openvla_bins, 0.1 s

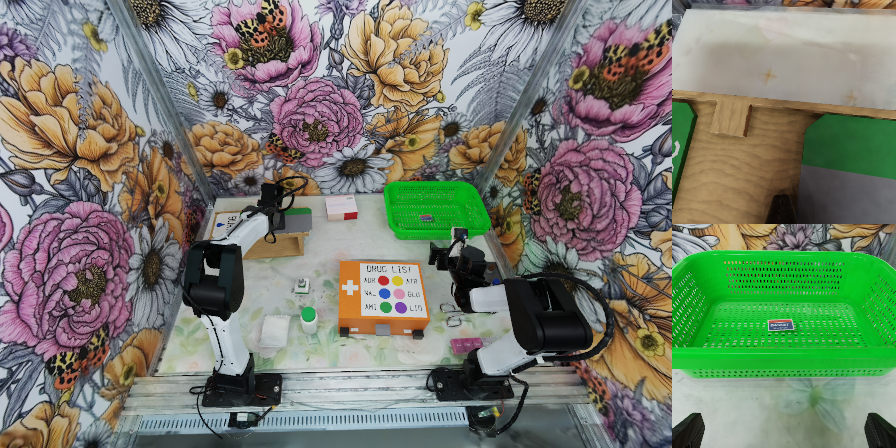R 368 72 942, 4 -52 85, 100 0 -4, 95. L -237 -9 979, -28 3 96, 96 -7 28, 0. Camera 881, 0 -65 -76

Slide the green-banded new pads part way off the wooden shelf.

128 128 128 128 128 128 255 130 128 128 128 128 128 0
